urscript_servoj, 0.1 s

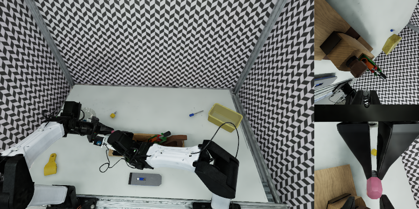R joints 68 104 69 2 26 -35, 258 138 152, 68 52 -51, 70 -25 67, 31. L joints 0 77 50 -37 52 -64, 284 174 152, 26 -79 -56, 68 -26 68, 10. Camera -110 -51 817, 65 2 -76, 4 -100 1
servoj([1.1851, 1.8156, 1.1995, 0.0306, 0.4582, -0.6080]) # right
rq_move(172) # right
servoj([0.0062, 1.3499, 0.8669, -0.6493, 0.9144, -1.1251]) # left
rq_move(228) # left

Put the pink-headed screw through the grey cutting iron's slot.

servoj([1.1776, 1.8348, 1.2425, 0.0456, 0.4434, -0.6148]) # right
servoj([0.0010, 1.3515, 0.8715, -0.6565, 0.9200, -1.1197]) # left
rq_move(255) # left
